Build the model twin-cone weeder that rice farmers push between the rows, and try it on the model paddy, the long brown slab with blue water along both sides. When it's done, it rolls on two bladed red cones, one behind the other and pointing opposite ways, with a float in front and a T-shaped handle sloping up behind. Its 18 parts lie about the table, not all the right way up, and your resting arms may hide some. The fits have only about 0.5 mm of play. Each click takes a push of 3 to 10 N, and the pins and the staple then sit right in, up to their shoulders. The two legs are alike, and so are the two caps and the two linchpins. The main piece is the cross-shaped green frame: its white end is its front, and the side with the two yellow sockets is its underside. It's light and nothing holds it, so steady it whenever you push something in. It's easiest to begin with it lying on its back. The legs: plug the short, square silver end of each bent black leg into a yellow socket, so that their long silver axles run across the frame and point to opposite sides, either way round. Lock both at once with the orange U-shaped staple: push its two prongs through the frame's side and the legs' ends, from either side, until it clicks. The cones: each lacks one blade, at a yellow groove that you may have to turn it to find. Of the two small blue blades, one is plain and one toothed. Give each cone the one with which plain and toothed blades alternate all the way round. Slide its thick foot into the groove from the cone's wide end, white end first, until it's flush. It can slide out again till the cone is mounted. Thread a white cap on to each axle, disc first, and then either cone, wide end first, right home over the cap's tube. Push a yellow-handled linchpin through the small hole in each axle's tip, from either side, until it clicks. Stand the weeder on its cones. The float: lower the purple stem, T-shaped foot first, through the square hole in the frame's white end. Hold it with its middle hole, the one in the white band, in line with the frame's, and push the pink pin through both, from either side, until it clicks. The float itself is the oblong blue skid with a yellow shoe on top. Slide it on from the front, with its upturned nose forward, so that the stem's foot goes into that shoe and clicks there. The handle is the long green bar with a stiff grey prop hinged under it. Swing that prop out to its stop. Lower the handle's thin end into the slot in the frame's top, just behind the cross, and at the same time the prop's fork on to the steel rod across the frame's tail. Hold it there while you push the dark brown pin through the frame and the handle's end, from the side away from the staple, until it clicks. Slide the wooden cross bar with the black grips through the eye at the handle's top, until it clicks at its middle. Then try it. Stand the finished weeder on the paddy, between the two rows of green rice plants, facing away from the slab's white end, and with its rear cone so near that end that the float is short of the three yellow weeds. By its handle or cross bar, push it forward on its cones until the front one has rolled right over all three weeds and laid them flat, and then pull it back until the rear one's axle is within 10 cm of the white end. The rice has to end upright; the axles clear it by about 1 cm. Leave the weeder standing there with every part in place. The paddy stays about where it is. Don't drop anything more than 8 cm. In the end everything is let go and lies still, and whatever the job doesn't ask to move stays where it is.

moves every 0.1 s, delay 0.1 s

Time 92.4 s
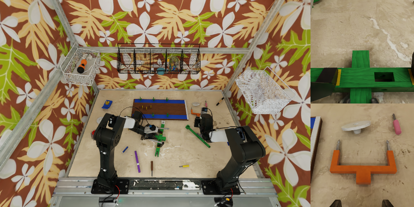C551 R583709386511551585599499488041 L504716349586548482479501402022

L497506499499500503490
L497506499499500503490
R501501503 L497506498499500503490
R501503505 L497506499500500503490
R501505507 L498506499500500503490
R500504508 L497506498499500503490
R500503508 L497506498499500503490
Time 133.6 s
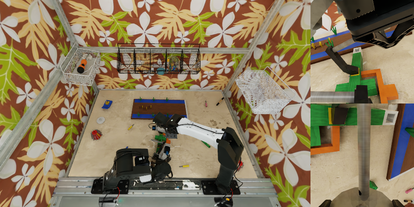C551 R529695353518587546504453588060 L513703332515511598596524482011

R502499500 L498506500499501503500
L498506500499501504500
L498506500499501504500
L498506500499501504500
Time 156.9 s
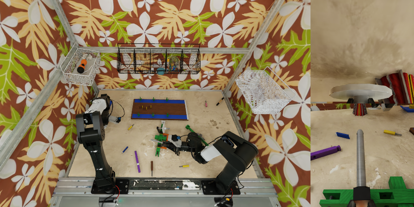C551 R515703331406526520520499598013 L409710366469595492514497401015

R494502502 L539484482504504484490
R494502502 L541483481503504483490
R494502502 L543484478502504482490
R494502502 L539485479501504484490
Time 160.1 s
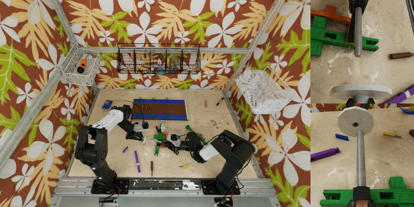C551 R513703332405525519520499598013 L483696335562574475489476403015

R500502499 L520489501500499493490
R500502498 L519490500500499494490
R500502498 L518490500500499494490
R500501498 L515490499500499494490
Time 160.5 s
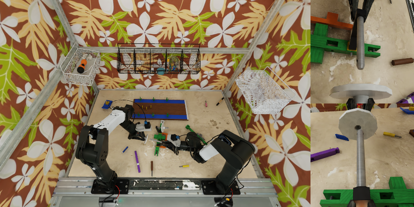C551 R513703332405525519520499598013 L486696336563574475489477403015

R500501499 L512490499499499494490
R500502499 L510490498499499494490
R500502499 L509490497499500495490
R500501499 L509490497499500495490
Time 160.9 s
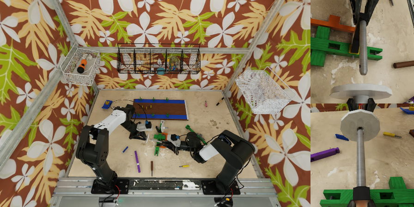C551 R513703332405525519520499598013 L487696336563574476490477403015

L509490496499500495490
R500501499 L509490496499500495490
R500502499 L509490496499500495490
R500502499 L509490497499500495490
R500501499 L509490497499500495490
R500501499 L509490497499500495490
R500502499 L509490497499501495490
R500502499 L509490497499501494490
R500501499 L509490497499501494490
R500501499 L509490497499501495490
R500502499 L509490497500501495490
R500502499 L508490497500501495490
R500501499 L508490497500501495490
R500502498 L508490497500501495490
R500502499 L508490497500500495490
R500502499 L508490497500500495490
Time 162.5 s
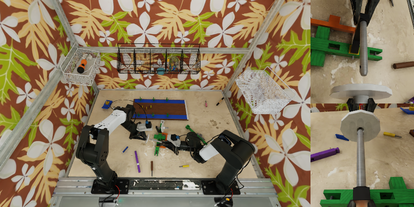C551 R513703332405525519520499598013 L487696336564573476490477403015

R500502499 L508490497500500495490
L507491497500500495490
L507491497500500496490
L506491497500500496490
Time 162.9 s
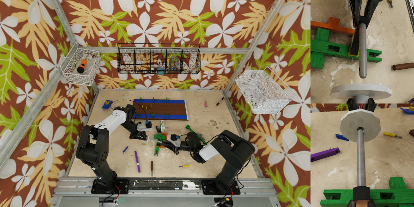C551 R513703332405525519520499598013 L487695336564573476490477403015

R500501499 L506491497500500496490
R500501499 L506492497500500496490
R500501499 L506492498500500496490
L507492498499500493490
L508492498499500489490
R500501499 L507493498499500490490
R501501499 L506494497499500492490
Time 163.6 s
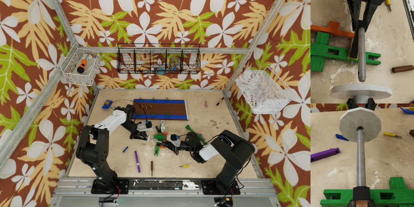C551 R513703332405525519520499598013 L488695335567570475489476404015

L505494499500500494490
R501501499 L504495500500500495490
R501501499 L504495499500500495490
R501501499 L503495499500500495490
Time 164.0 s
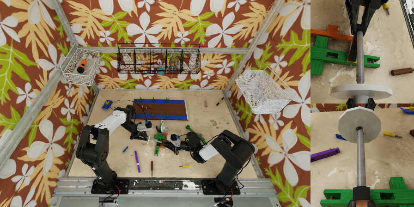C551 R513703332405525519520499598013 L489695335568569475488477403015

R501502499 L503495499500500496490
L503495499500500496490
L503495499500500496490
R501501499 L503495499500500496490
R501501499 L503495499500500496490
L503495499500500496490
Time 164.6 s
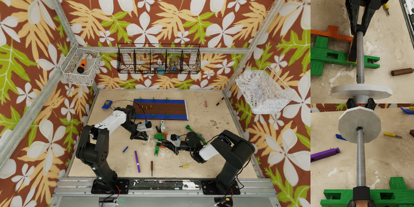C551 R513703332405525519520499598013 L489694335569568475488477403015

L502496499500500497490
L502497500
L501497500
L501498500
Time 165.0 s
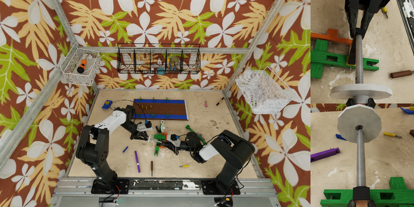C551 R513703332405525519520499598013 L490694335570567475488477404015

L500498500
hold
hold
hold
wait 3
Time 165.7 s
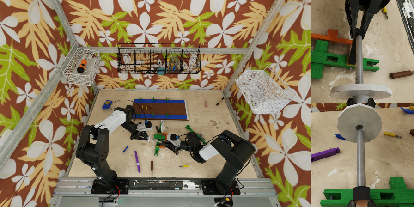C551 R513703332405525519520499598013 L490694335571566475487477403015

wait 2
L501501500
L503503501
L502503501
L502503500
L502503500
L502502499
L502502500
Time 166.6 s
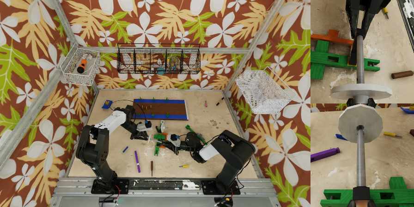C551 R513703332405525519519499598013 L490694336571566475487478403015

L502502500
L502502499
L502502499
L502502500
L502502500
L502502500
L502502500
L502502500
L501502500
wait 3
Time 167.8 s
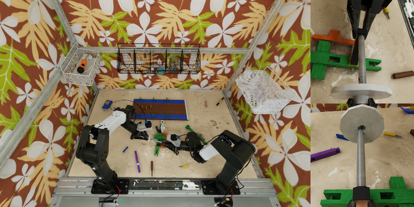C551 R513703332405525519519499598013 L490694336571566476488478403015

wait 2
L501502498
L501502497
L501501498
hold
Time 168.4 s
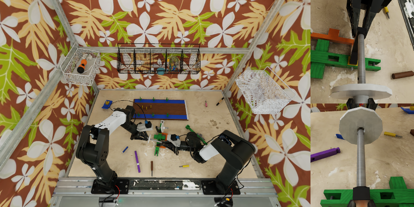C551 R513703332405525519519499598013 L490695335571566475488477403015

hold
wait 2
L503499499
L505499499
L506500499
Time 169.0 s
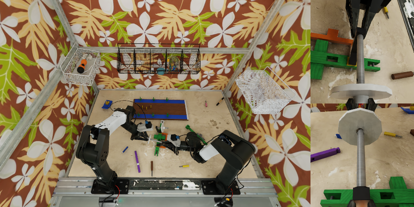C551 R513703332405525519519499598013 L490695335570566475488477404015

L506500499
L505500499
L504500499
L504501499
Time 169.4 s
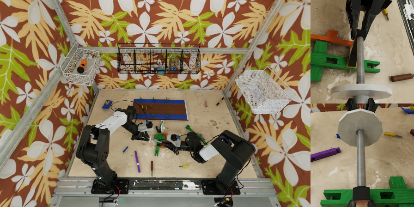C551 R513703332405525519519499598013 L491695335571566475489475404015

L504501499
L504501499
L504501499
L503501499
L503501499
L501500499
L498499500
L498499500
L496499500
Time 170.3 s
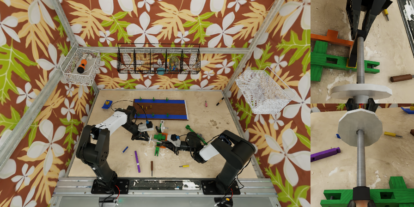C551 R513703332405525519519499598013 L491695335571566475489475404015

L495498501
L495499500
L496499499
L496499499
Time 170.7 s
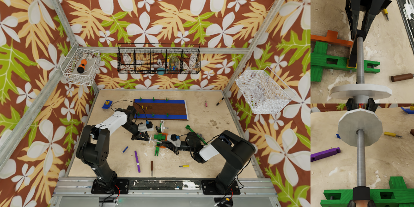C551 R513703332405525519519499598013 L491695335571566475488476404015

L496499500
L496499499
L497499499
L497499499
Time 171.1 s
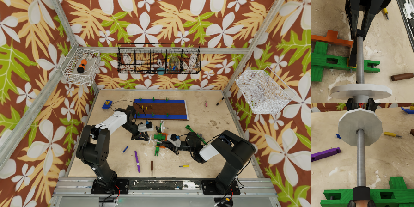C551 R513703332405525519519499598013 L491695335571566475487477404015

L497499499
L497499499
L497499499
L497499499
L498499499
L498499499
L499499500
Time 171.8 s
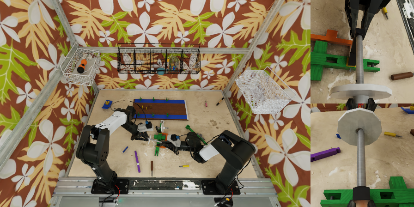C551 R513703332405525519519499598013 L490695335571566475487476404015

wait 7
L502499501
L504499501
L506500501
L508501501
L507501501
L506500501
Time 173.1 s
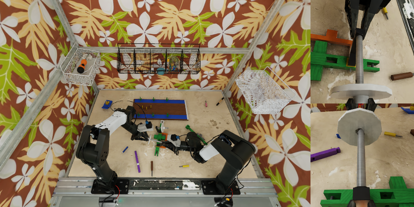C551 R513703332405525519519499598013 L491695335571566475488477404015

L504500501
L504500500
L504501500
L504501500
L504500500
L504500500
L504501500
L504501500
L504501500
L504501500
L503501500
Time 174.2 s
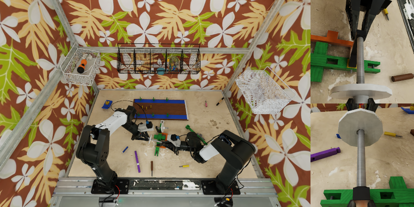C551 R513703332405525519519499598013 L491695335571566475488477404015

L503501500
hold
hold
hold
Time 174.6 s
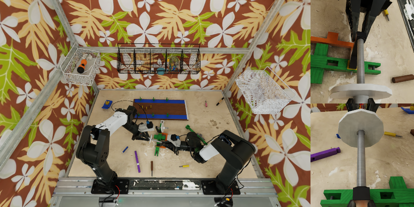C551 R513703332405525519519499598013 L492695335571566475488477403015

hold
L503502500
L506502499
L506503499
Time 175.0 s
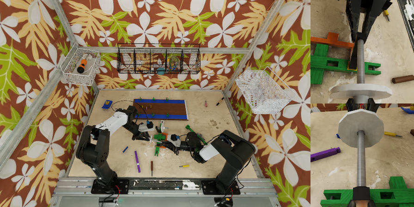C551 R513703332405525519519499598013 L493695335571566475488477403015

L507503499
L507503499
L506503499
L508504498
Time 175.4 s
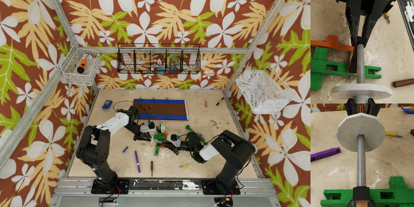C551 R513703332405525519519499598013 L494695334571566476489477403015

L510504497
L511504497
L500500500500500500490
hold
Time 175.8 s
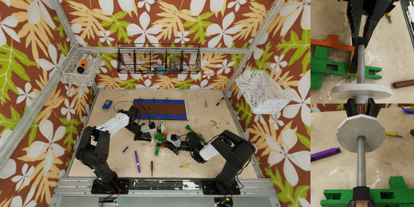C551 R513703332405525519519499598013 L495695334570568477490477403015

hold
hold
L504501500499503499490
L507502499499505498490
L507502500499505498490
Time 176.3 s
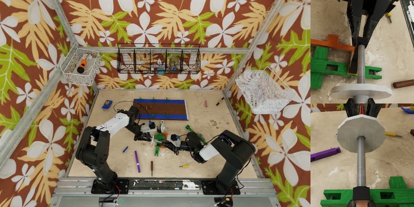C551 R513703332405525519519499598013 L495695334570568477489477403015

L508502499499502501490
L510502499500499504490
L511503498500497501490
L512503497501496497490
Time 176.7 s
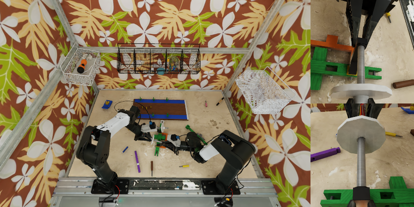C551 R513703332405525519519499598013 L496696334569569476490477403015

L511503498499500495490
L513503499496505495490
L515504499496504497490
L516504498497502499490
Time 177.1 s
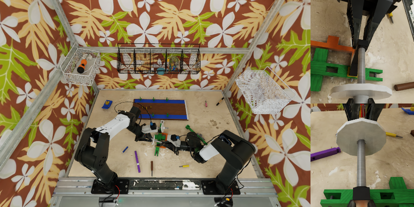C551 R513703331405525519519499598013 L496696334569569477490477403015

L516504498
L515504498
L515504498500502497490
L515504498500502497490
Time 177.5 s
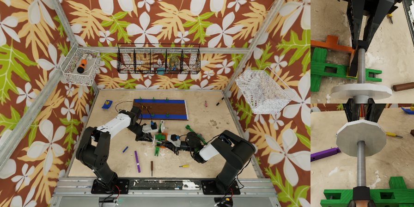C551 R513703332405525519519499598013 L497696334568569477491476403015

L514504498500502497490
L511503499499501497490
L507502500498500497490
L505501500498500498490
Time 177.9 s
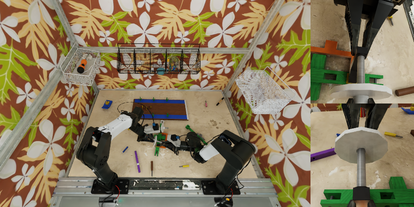C551 R513703331405525519519499598013 L499697333569569477489479403015

L504501500498500498490
L504501500498500498490
L504501500498500498490
L504501500498500498490
L504501500498500498490
L504501500498500498490
L504501500
L503501500
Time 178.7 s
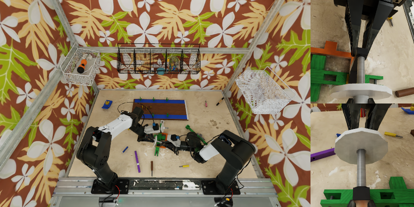C551 R513703331405525519519499598013 L499697333569569477489478403015

L503501500
R500500501500501500520 L502500500499500499520
R500500501500500500520 L500500500501500500520
R506498499500500500516 L496496501501500500517
R511488502504501503500 L489493503
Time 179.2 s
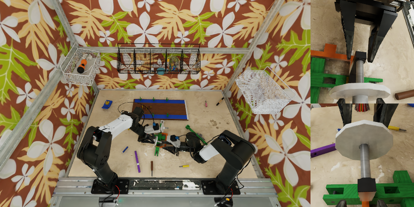C551 R514707330406530517519503598032 L500696333570567476489478403034

R522480501506500505500 L479484506
R530472500508500506500 L472475509
R534466500510500507500 L465471512503500504500
R534467497510500506500 L462474508503500506500
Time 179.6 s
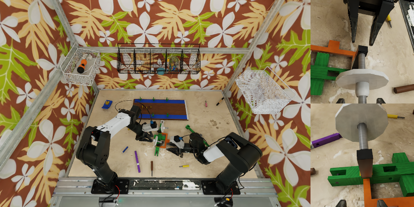C551 R523706329407532519522506597032 L495692337571567478491479403034

R533472498508504503500 L456485503503499511500
R533476500506509500500 L451494501504498515500
R534481502505512497500 L447498502505497519500
R537486504503515496500 L445497504507496521500
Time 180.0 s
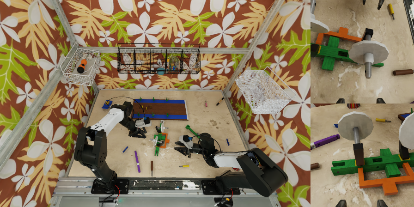C551 R533699328409531527530504595032 L484689339567572482496478402034

R539493506501517494500 L444496505507496522500
R539498506499518493500 L443497505506496523500
R540499506498519492500 L443498505505496523500
R541500506498519492500 L442498504504495524500
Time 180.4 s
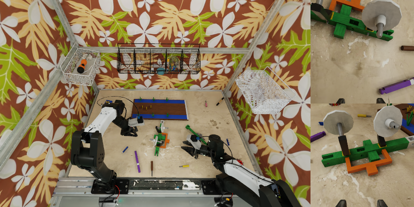C551 R545698328417538541546505588032 L470690342556582489507483402034

R545499506497521491491 L443497503504495524500
R547497507497521491491 L443496503504496523500
R535493508500515493495 L455494501503498519500
R535489509501515493500 L455494501502498519500
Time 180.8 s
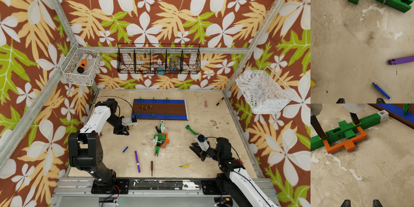C551 R559700328431548555565507575023 L457691345543590494516487402034

R538489509501516492500 L453495501501497520500
R532485511504513493500 L458495500501497517500
R535483511504514492500 L455496500500497518500
R539483512504514491500 L453496501499497520500
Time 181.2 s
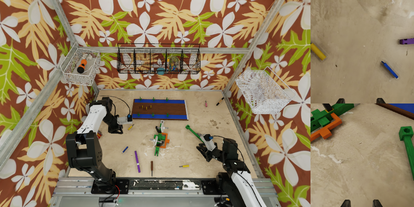C551 R568701328443557559576509564023 L448691346532595497521490403034

R534484512505512493500 L459496500499497517500
R537485512504513492500 L455497501498496518500
R539487511502513491500 L452499500497496519500
R534485513504511491500 L458498500497497517500
